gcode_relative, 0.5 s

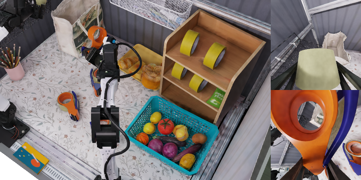R 395 84 276, 30 92 -27, 42 -38 -82, 46. L 422 405 398, 83 42 -36, 35 -90 -26, 86. Camera -249 -593 1248, 49 33 -81, 55 -83 -1

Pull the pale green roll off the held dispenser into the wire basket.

T1 G91 G1 X11.4 Y12.7 Z4.4 A2.7 B3.0 C-2.3 S1.7
T2 G91 G1 X18.5 Y63.0 Z-5.8 A-8.2 B1.7 C9.7 S81.7
